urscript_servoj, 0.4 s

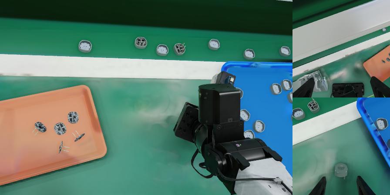R joints 26 75 33 -17 16 24, 286 -223 48, 56 -3 -83, -5 -100 0, 53. L joints 22 62 90 -92 11 20, 189 353 302, 47 -1 -88, 0 -100 1, 94. Camera 0 1 705, 40 -15 -90, 25 -93 26
servoj([0.4528, 1.3162, 0.5754, -0.2983, 0.2832, 0.4252]) # right
rq_move(113) # right
servoj([0.3853, 1.0871, 1.5729, -1.6036, 0.1874, 0.3423]) # left
rq_move(1) # left

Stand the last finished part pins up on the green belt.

servoj([0.4436, 1.3702, 0.5586, -0.2216, 0.2796, 0.4190]) # right
rq_move(135) # right
rq_move(0) # left
